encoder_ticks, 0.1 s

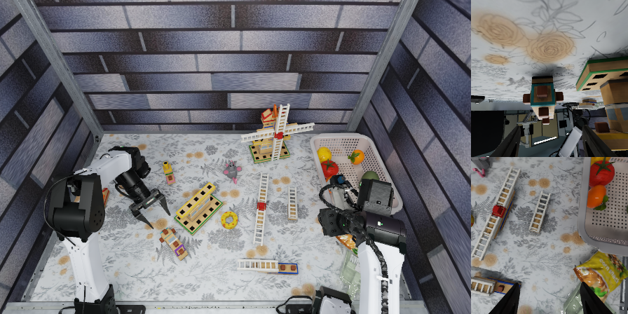R joints -18 51 58 -66 -16 -23, 216 -326 205, 56 10 -82, 17 -99 0, 58. L joints -4 119 88 -90 33 -37, 272 193 78, -48 -50 -72, 68 -73 5, 61. Camera -120 -59 874, 64 0 -77, 0 -100 0
1844,2623,2713,1296,1868,1785,58,1998,3406,3053,1026,2418,1626,61

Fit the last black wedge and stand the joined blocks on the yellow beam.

1844,2623,2713,1296,1868,1785,58,2059,3345,3044,1009,2303,1869,65
